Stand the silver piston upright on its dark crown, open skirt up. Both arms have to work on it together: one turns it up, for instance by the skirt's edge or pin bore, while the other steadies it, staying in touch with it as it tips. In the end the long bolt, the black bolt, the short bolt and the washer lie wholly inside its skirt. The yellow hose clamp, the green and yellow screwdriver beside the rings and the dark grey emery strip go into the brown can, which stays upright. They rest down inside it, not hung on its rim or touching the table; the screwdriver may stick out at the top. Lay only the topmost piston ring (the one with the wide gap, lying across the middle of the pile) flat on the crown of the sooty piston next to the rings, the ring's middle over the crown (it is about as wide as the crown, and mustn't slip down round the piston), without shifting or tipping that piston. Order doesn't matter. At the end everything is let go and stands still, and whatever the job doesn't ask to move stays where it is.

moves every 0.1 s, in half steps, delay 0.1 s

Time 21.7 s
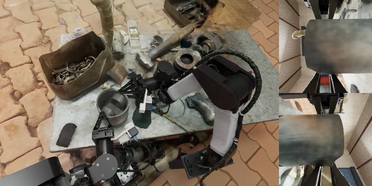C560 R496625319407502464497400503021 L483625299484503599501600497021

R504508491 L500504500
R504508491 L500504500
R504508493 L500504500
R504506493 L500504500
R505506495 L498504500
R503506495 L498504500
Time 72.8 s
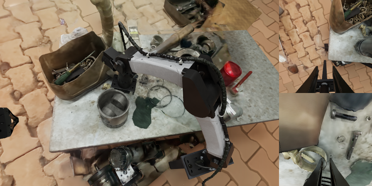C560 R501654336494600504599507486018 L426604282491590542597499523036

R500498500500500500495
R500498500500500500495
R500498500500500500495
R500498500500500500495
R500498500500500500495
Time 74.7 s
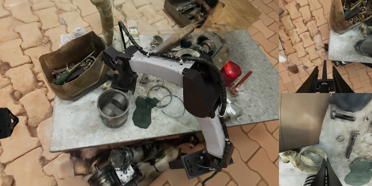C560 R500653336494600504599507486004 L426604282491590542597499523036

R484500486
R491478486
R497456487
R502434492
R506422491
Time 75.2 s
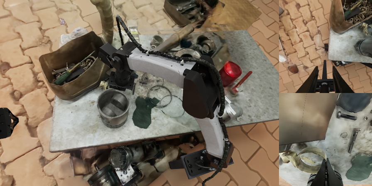C560 R497647336492600505599508486004 L426604282491590542597499523036

R509416488
R511416486
R512422484500488498497
R512434484506476499497
R507442485510462500497
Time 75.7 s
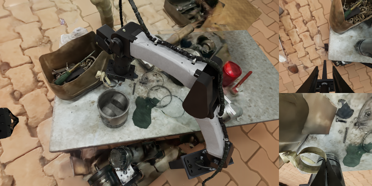C560 R496631337490599506599510488004 L426604282491590542597499523036

R496426491517452506497
R483408494522446511497
R474400497526444514497
R470402496526442514497
R469410493526442514497
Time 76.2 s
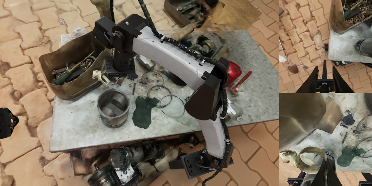C560 R494622337486598511598512515004 L426604282491590542597499523036

R466418495526444514497
R462422498526444514497
R457424501529446516497
R450432506533448517497
R445452507534448513497
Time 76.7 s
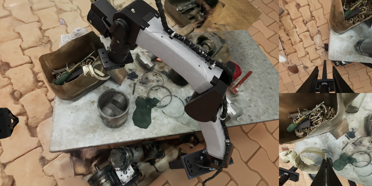C560 R488610337475595518587514547004 L426604282491590542597499523036

R440448514537450516497
R432442522541450519497
R429440528544452522497
R424442529544452522497
R422452529545452520497
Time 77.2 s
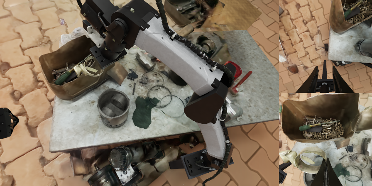C560 R479604340463589526569508572004 L426604282491590542597499523036

R421454526545452518497
R417456527545452520497
R413458525547454518497
R411464522548456516497
R412466520550458515497
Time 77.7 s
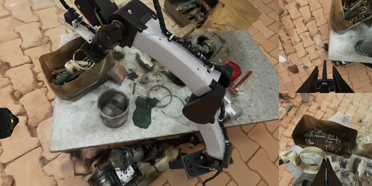C560 R469598345450579535548492587004 L426604282491590542597499523036

R410464520552458515497
R411466522554460516497
R411472524554462516497
R411488524555462512497
R413506523554462507497
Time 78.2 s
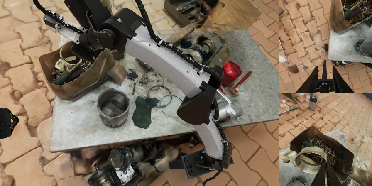C560 R456595348438567541527469591004 L426604282491590542597499523036

R425532517548460496497
R438548513543460489497
R456554507531468488497
R465544503520474492497
R471534500511482498497
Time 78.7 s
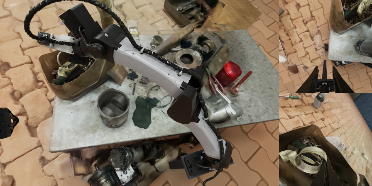C560 R448606351436564542505449586004 L426604282491590542597499523036

R472538498504488499497
R474536499502490500497
R476522499501492504497
R478514497501494506497
R478508497502494509497
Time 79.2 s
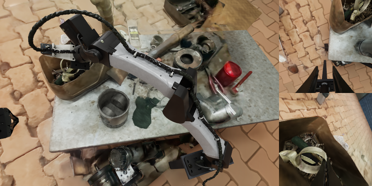C560 R447614351438568540498448585004 L426604282491590542597499523036

R478510497501494506497
R478516497501494506497
R480518496501494506497
R480518496501494506497
R480520496499494506497
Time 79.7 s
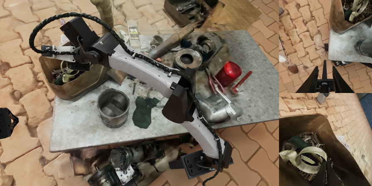C560 R447617352438568540497448585004 L426604282491590542597499523036

R482518496499494504497
R485516495499494504497
R485516495499494504497
R485516495499494504497
R485516495499494504497
R485516495499494504497
R487516495
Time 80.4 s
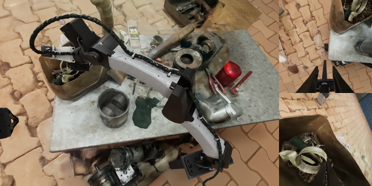C560 R446617352437567539497448585004 L426604282491590542597499523036

R489514496
R495512497
R498510498
R501508496
R503508497
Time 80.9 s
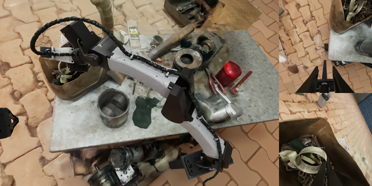C560 R444618351435566538497447585004 L426604282491590542597499523036

R503508497
R503508497
R503508497
R503508497
R503508497
R503508497
R502508498
R502508498
R503506497
R502506498
R502508498
R502506498
R502506498
R502506498
R502506498
R502504498498500498516
R500504498498500498516
R500502500500502500512
R504492509
R504492509
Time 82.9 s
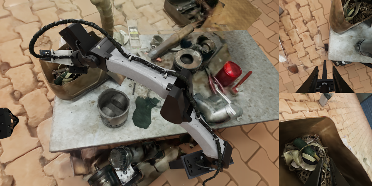C560 R444620350436568537495449586019 L426604282491590542597499523036

R504492509
R505490507
R505492507
R505490507
R505490507
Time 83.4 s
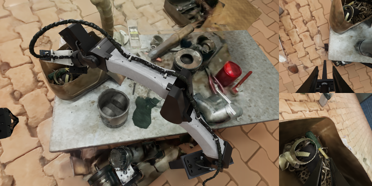C560 R443620350436567537495448586019 L426604282491590542597499523036

R505490507
R503492507
R503490505
R503490505
R512466502
R516442499
R526414495501504506500
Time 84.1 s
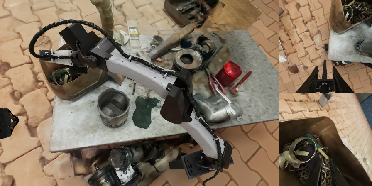C560 R443620350436567537495448586019 L426604282491590542597499523036

R530384492502506511500
R556362485498510508500
R552368488500510510500
R566350487498514510500
R546366493501512515500
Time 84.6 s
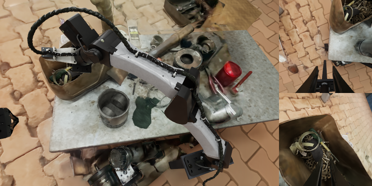C560 R450614346441573534494453588019 L426604282491590542597499523036

R559388494496512507500
R572402497493514503500
R580406499492514500500
R586410498492516500500
R587420494492516500500
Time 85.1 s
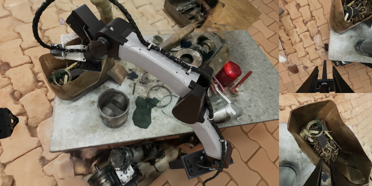C560 R463611343452583530494463593019 L426604282491590542597499523036

R581434493492516500500
R580450497492514500506
R577464502493514503506
R581470503493514503500
R552454507500512510500
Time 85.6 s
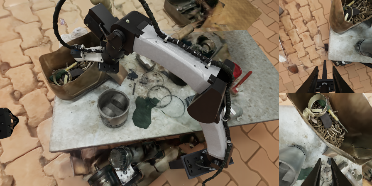C560 R479613341465591524498474596025 L426604282491590542597499523036

R543450511501510515500
R544456513501510515500
R558470514498512510500
R537460520503510515500
R535464526503510513500
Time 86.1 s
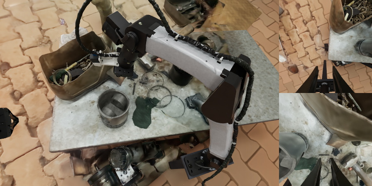C560 R496621341477596516504484599025 L426604282491590542597499523036

R537470526501510513500
R549480529500510508500
R534470524504508511500
R535472528504508509500
R539478529502506509500
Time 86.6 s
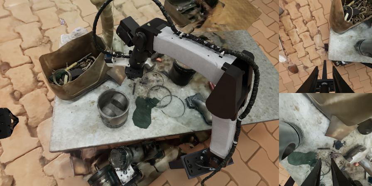C560 R506627344483598511511491599025 L426604282491590542597499523036

R546488532499506506500
R535482528502504509500
R535492528501506506500
R534506524500504502500
R533512525498504502500
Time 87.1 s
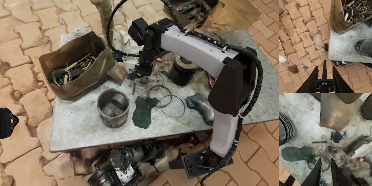C560 R517632349488599506518496598025 L426604282491590542597499523036

R530516525498504502500
R526520524498504502500
R517518518498504502500
R507510516
R503506515501502504500
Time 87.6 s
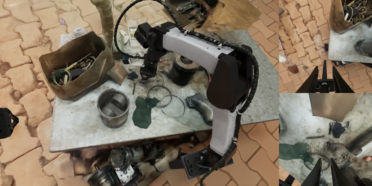C560 R524639351493600501522501598025 L426604282491590542597499523036

R501502515
R500500518505502505500
R500498520505502505500
R498498520505502505500
R497498522505502505500
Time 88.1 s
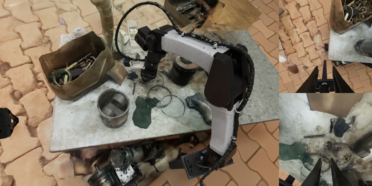C560 R526642350495600498522503597025 L426604282491590542597499523036

R495492522507500508500
R495484522509500508500
R493480521510500508500
R492478521510500508500
R490478520510500508500
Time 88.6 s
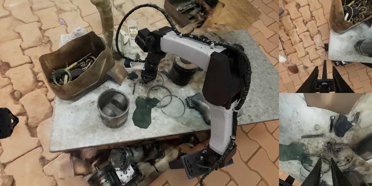C560 R527645350497600496523505597025 L426604282491590542597499523036

R490478520510500508500
R492480519509500508500
R492480517509500508500
R493480513507500508500
R492480509505500505500
R493482503503498505500
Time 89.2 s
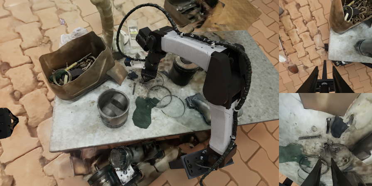C560 R527645352495600498524503597025 L426604282491590542597499523036

R493482503
R496486501
R496492501
R500498498
hold
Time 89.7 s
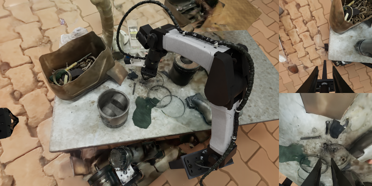C560 R526642353493600500523501597025 L426604282491590542597499523036

R501502496
R503502497
R503502497
R503502497
R501502496
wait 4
R502520500500492500500
R502536500500484500500
R500536498500484500500
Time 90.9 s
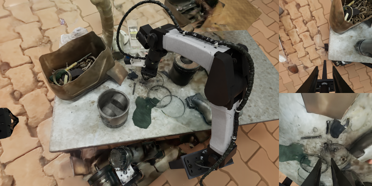C560 R526642353493600500521502598025 L426604282491590542597499523036

R500544498500488500500
R498544502500492500500
R498548502500494500500
R498542502
R498544500
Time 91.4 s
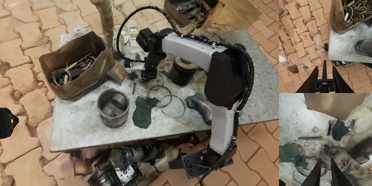C560 R526646353492600500515501599025 L426604282491590542597499523036

R498546498
R498550498
R501552496
R501554496495500497500
R503554495495500497500
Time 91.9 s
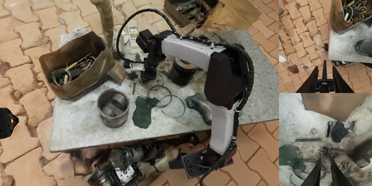C560 R525648354491600502515499599025 L426604282491590542597499523036

R504550493495500497500
R504544493495500497500
R501540494495500497500
R503538495495500497500
R503538495495500497500
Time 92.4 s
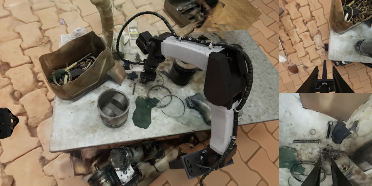C560 R525650354491600502515499599025 L426604282491590542597499523036

R504534493495500497500
R503520495
R500506500
hold
hold
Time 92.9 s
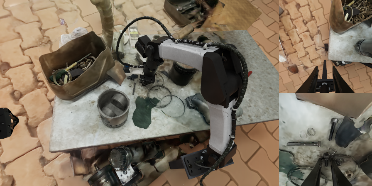C560 R526654353493600499515502599025 L426604282491590542597499523036

R498498502500500500483
R498498502500500500483
R500498502500500498492
hold
hold
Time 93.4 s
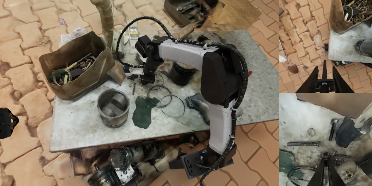C560 R526654353492600499515502599011 L426604282491590542597499523036

hold
R502498500500500498504
hold
hold
hold
R508476491
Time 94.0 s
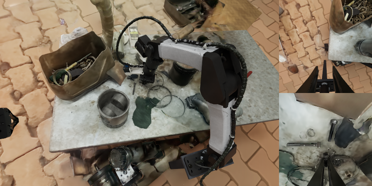C560 R525654353493600499515502599011 L426604282491590542597499523036

R514452483
R514422470
R514394462502500502500
R499366449505502507500
R481354437505502507500
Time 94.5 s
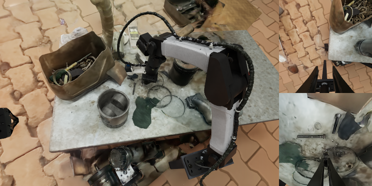C560 R528647350494600498515503599011 L426604282491590542597499523036

R461356424503502507500
R448364419501504506500
R445376413499506506500
R444386408497510505500
R449404412497510505500
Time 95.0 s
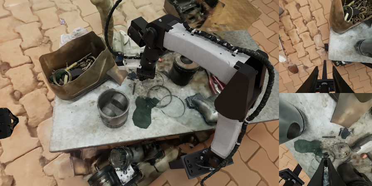C560 R517624338491600501512500599011 L426604282491590542597499523036

R454420417499512504500
R459434424497512503500
R478452448497510503500
R472466451499510504500
R465484445498510502500
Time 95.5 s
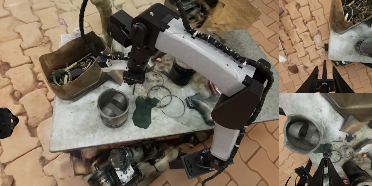C560 R506612325489599501513500599011 L426604282491590542597499523036

R450486436500508502500
R455488450501506504500
R458508456499508504500
R459526461500510502500
R455534464502510502500
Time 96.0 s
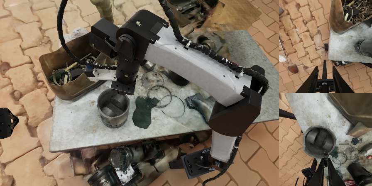C560 R498610314488599500514501599011 L426604282491590542597499523036

R458554469502506502500
R463564482501506504500
R474568499501508506500
R474564507502506509500
R478540508504504511500
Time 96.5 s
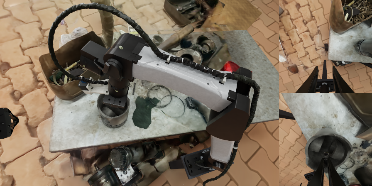C560 R494622307491600499517503599011 L426604282491590542597499523036

R476534507506504511500
R478530508506504511500
R482532506504502509500
R483520503502502509500
R483516503503502507500
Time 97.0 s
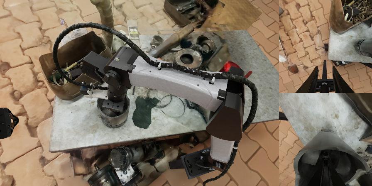C560 R492629308490599500518502598011 L426604282491590542597499523036

R485516503503502507500
R489522502
R492526500
R492526500
R492526500
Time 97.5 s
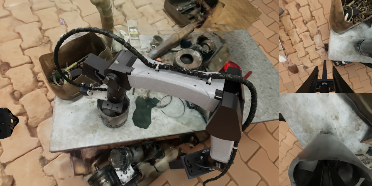C560 R491632309488599500518502598011 L426604282491590542597499523036

R492522498
R492516498
R492510498
R494508499502502502514
R494508499502502502510
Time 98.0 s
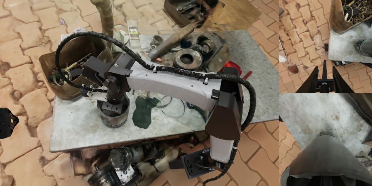C560 R491635309488599500518502598013 L426604282491590542597499523036

R497506497502500502506
R497504497
hold
R498496502
R500494502
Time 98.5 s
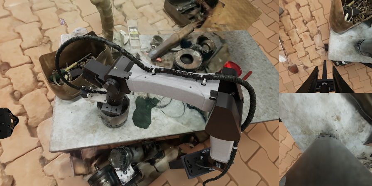C560 R490636308487599501518502598021 L426604282491590542597499523036

R500496500
R502496500
R502496500
R502496500
R500496500
R502496500
R502496500
R502496500
R500496500
R500496500
R500496500
R500496500
R500496500
R500496500
R500496500
R500496500
R500496500
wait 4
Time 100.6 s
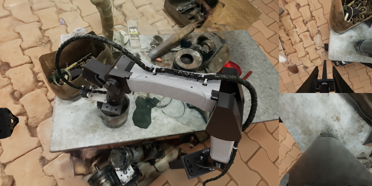C560 R490636308487599501518502598021 L426604282491590542597499523036

hold
R502476500
R504452499
R506428499
R506410501
R512406501
R520408500498502500500
R543416517498506500500
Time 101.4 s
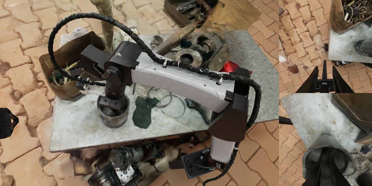C560 R489622309484599502518501598021 L426604282491590542597499523036

R564420534498508500500
R578444555500508502500
R575464563499506504500
R566486557499502504500
R552514554497500503505
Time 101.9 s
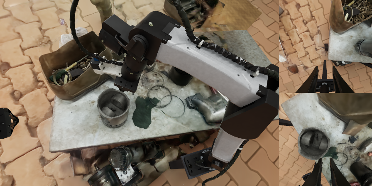C560 R501609319481598506526499597021 L426604282491590542597499523036

R541530558497498503505
R531534564498498508500
R518538569502498511500
R507542571503498513500
R500546569503498513500
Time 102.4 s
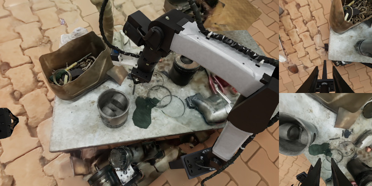C560 R512614330482598505530501595026 L426604282491590542597499523036

R493554570503498515500
R489568571501500513500
R485582570498500510500
R484592568498500510500
R485590562498500510500
